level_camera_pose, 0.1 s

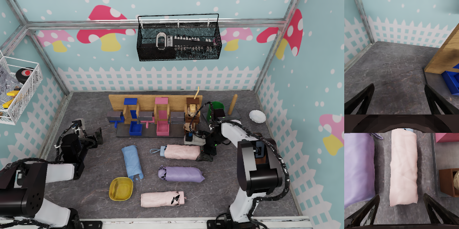R 115 827 428, -49 87 1, 4 1 100, 92. L -389 787 509, -5 33 94, 99 -8 8, 96. Camera 882, 0 79 61, 100 0 0
R529707357451587501504501600092 L403697377495533594599492508096

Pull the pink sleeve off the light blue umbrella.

R527711358451587503506500600091
